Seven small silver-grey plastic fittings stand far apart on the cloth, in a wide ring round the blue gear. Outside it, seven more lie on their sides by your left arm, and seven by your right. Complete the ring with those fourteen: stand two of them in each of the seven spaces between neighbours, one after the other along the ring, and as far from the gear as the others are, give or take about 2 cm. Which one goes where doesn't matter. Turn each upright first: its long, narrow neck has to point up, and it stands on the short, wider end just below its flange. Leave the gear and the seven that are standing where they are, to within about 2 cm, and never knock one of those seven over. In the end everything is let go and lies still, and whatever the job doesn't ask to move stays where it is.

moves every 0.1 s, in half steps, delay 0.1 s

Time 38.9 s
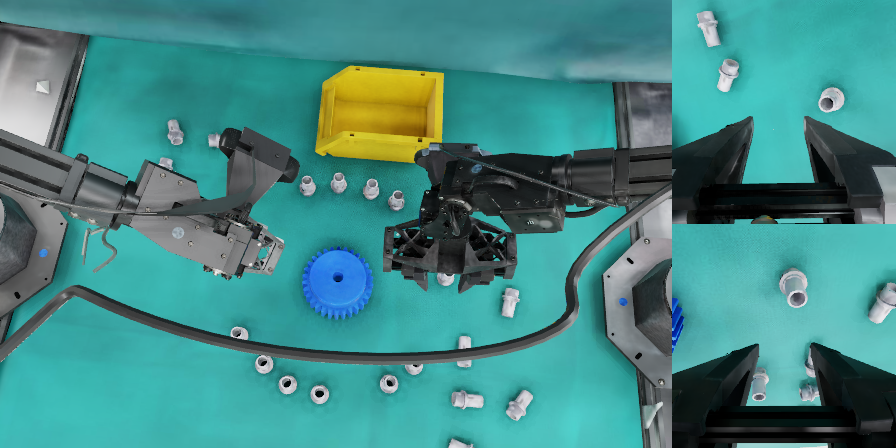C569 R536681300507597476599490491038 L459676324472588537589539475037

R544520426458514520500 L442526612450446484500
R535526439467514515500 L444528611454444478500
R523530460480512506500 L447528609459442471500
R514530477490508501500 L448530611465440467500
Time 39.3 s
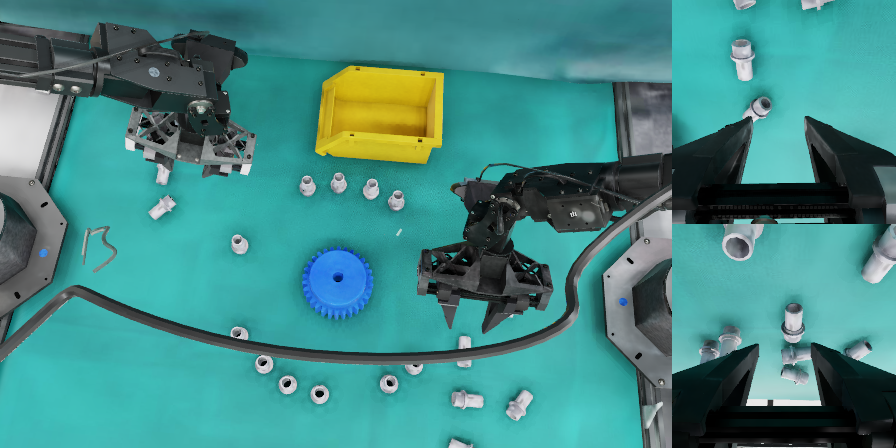C569 R542683289494589455599500487038 L449679345476597500597524495038

R509524489494506499500 L450534611473442464500
R507520491496504496500 L452536611481444462500
R509518493495502494500 L467542577488458473500
R510516495497502494500 L480546544493472485500
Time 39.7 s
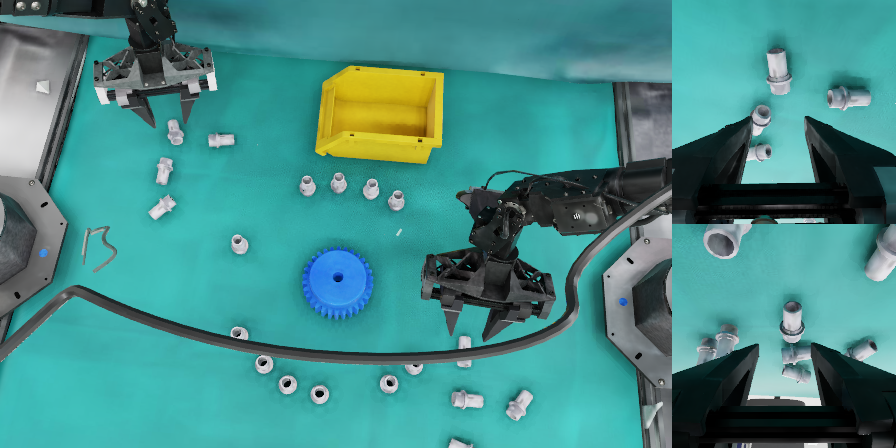C569 R542684288491588453599503485038 L440682366501598482597504525038

R511516493497502492500 L497540512493490495500
R510516495497502492500 L500530500494496499500
R508512495497502494500 L498522496
R506508495 L498520496
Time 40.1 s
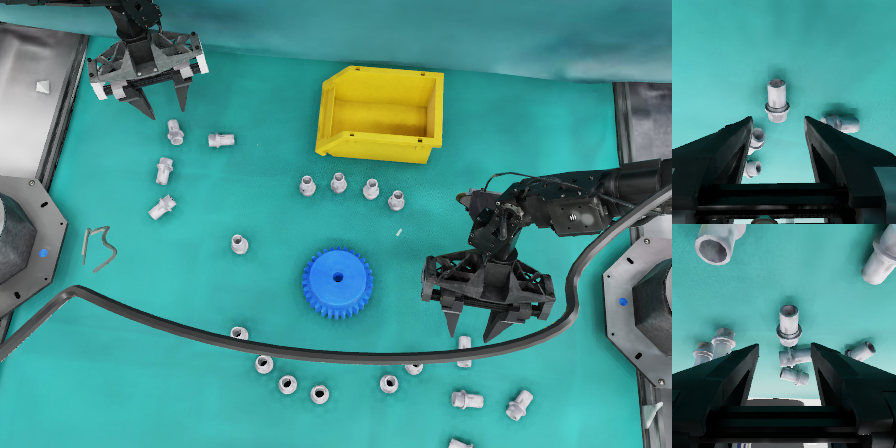C569 R543686287492588452599501485038 L439685370508598481595499532038

R502504498 L498520498
L498520496
L498514498
L500508500
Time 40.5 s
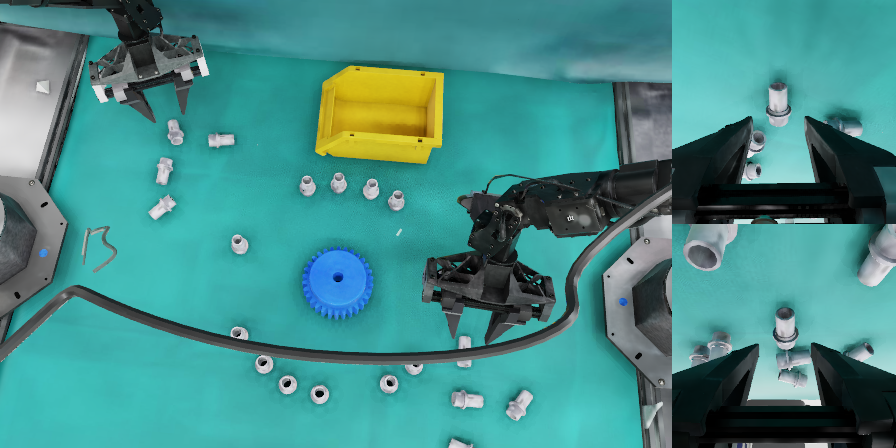C569 R544687287493587452599500485038 L439687369508598479594500533038

L500504500
L500502500
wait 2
R502510496 L500510498
R503520494 L498522496
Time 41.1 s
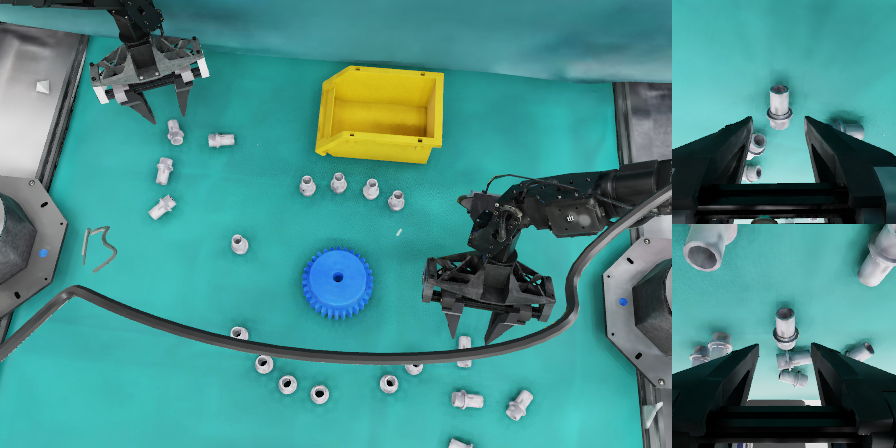C569 R544687287493587452599500484038 L439688369507597479594500533038

R503530494 L498532496
R501534494 L500538498502502500500
R500530496 L502532498
R498526498 L502526498
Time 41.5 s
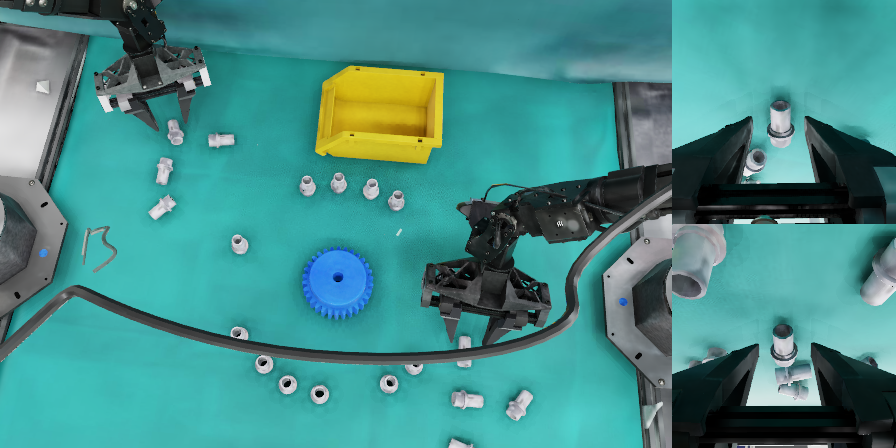C569 R544692287493587452599499483038 L438693369507598479594500533038

R500518498 L502518496
R500512498 L504512498
R500506498 L504506496
L504502496
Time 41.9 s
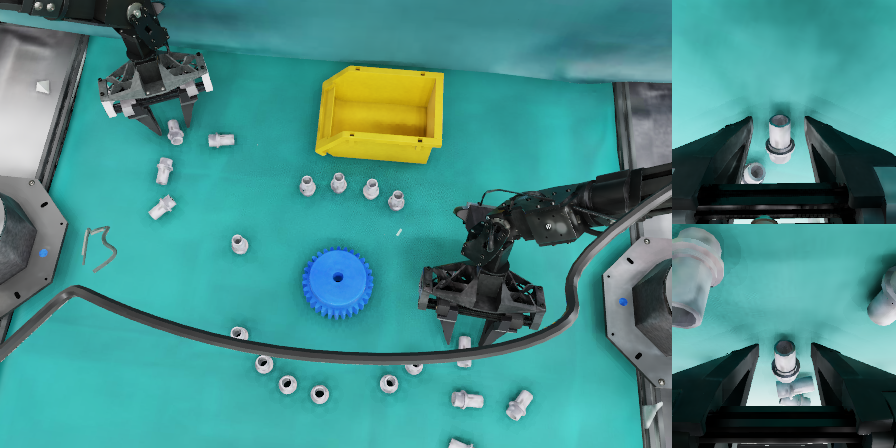C569 R543695287493587452599499483038 L438696369508598480594500533038

L504500496
L502500496
L502500496
L502500496
L502500496
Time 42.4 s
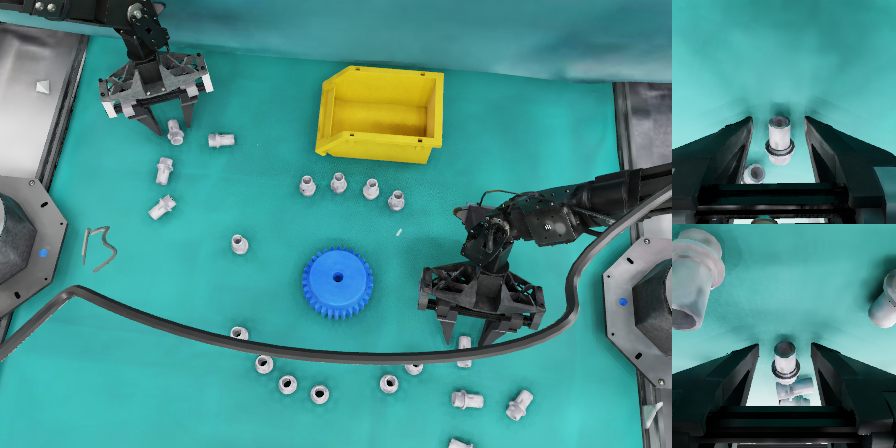C569 R544695286493587452599499484038 L438697369508598480594500533038

hold
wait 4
R498500500500500502469 L502500498500500500469
R498500500500500502469 L502500498500500500469
R500500500500500500482 L500500500500500500482
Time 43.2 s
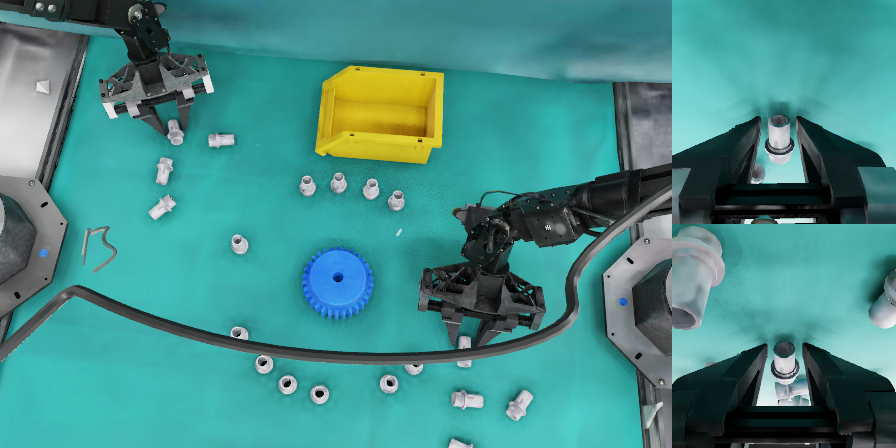C569 R544695286492587452599500484019 L439697369507598479595500532019

R500500500500500500494 L498500504500498500494
R500500500500500500494 L498500504500498500494
R500500500500500500494 L498500502500498500495
R500482502500500502490 L500480500
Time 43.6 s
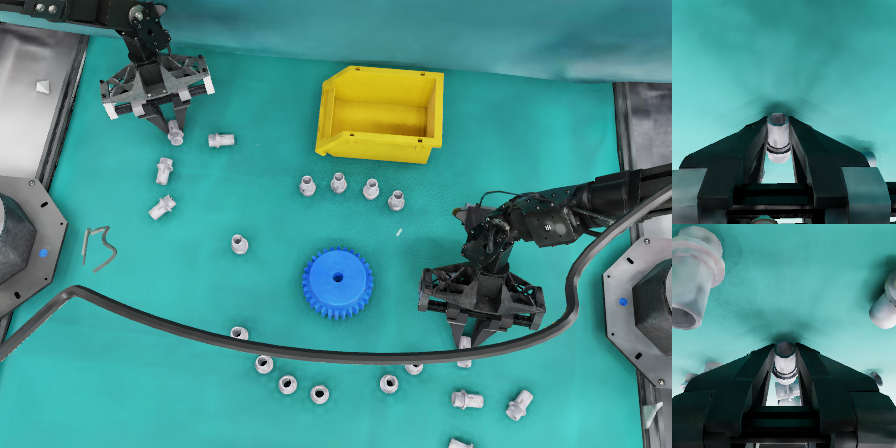C569 R543695286492587452599500484014 L439697369507598479595500532012

R500464502 L502462500
R494442519524482522490 L516442476518504476490
R489430535548466542490 L532428455536510453490
R484436548565454556490 L544440430555520437490
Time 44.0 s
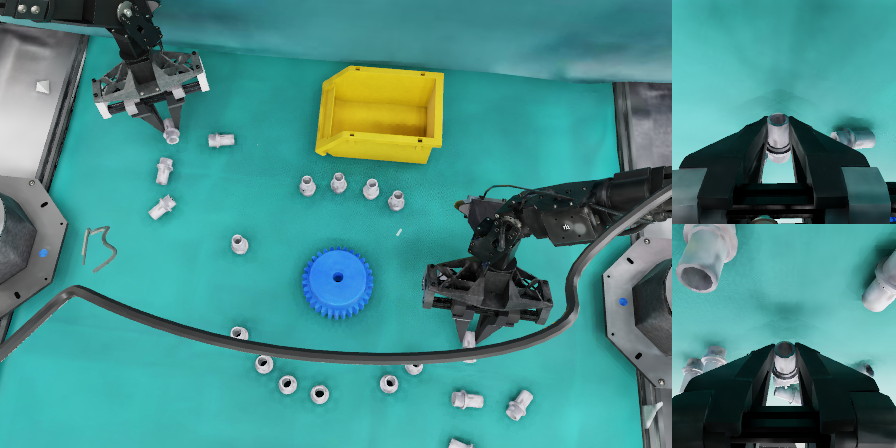C569 R544689288490590459599507491014 L439691366514598484595491531012

R483448554572448562490 L547454416562526434490
R481458562574446564490 L548468411567532440490
R480460566574444564490 L544474410568534448490
R478460568576444562490 L541480416565536460490
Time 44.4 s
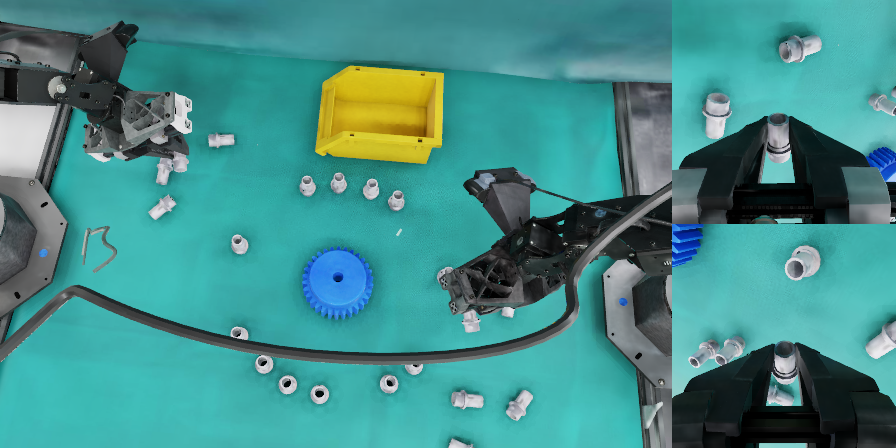C569 R542681297464593491587537532014 L448682350550586512586449501012

R478458570576442560490 L537482420561538468490
R476460572577442555490 L536484427562538478490
R475460581577446553490 L536484427565540484490
R474464587573450550490 L534490427567536490490
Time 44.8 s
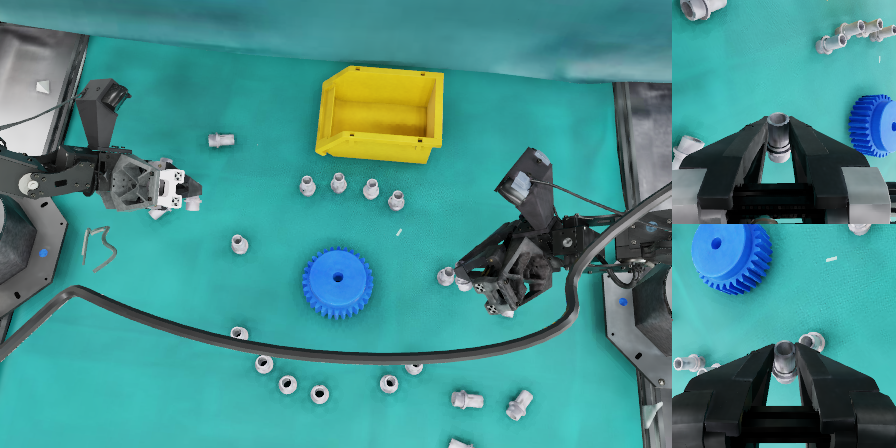C569 R539675309433573512553536576014 L455678334571566526570441460013

R475468585570448544490 L532492429572532492490
R475492577557452537490 L534494429582526493490
R472512569545456532490 L540494428588522492490
R472546547524470524490 L540500434583514489490
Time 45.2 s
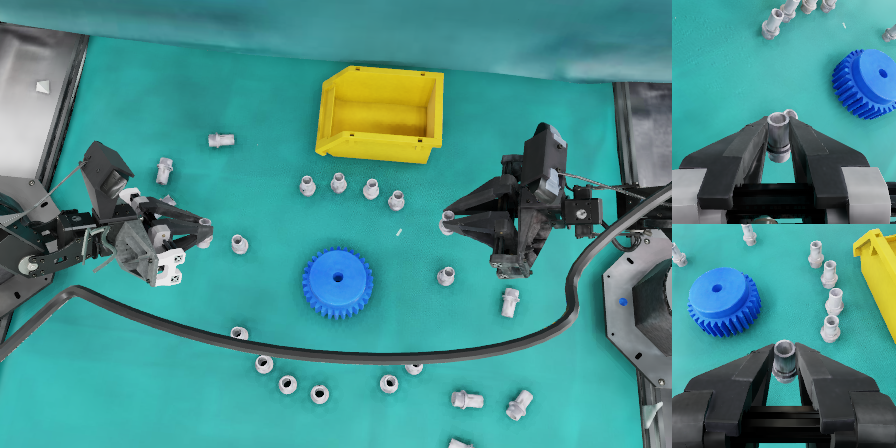C569 R535672323413548513520509598014 L461678320579549536556465424013

R469562533512482519490 L539510442577506487490
R469564517505492512490 L531530465553502489490
R475558512503498508490 L525544484533500491490
R483540512 L516538499516498495490
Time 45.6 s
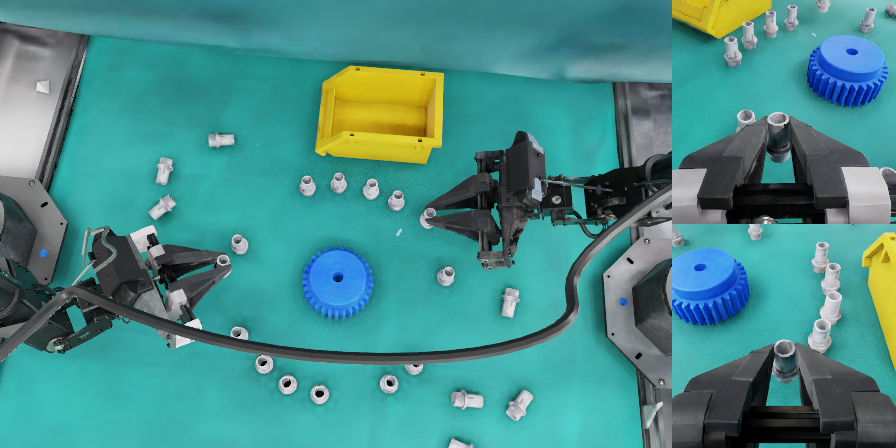C569 R531684328409540506508502600014 L467682311584527547550496414013

R487524509 L510526501506500495490
R490506505 L506512501
R492498503 L504502504
R492494503 L505496506
